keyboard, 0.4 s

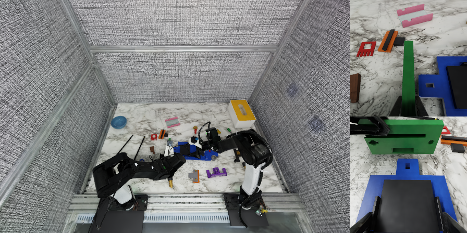R 86 866 439, -88 48 4, 5 0 100, 79. L -44 826 404, -2 53 85, 100 7 -1, 14. Camera 897, -1 77 64, 100 1 0

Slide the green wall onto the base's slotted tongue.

R> f1 x42 L> x14
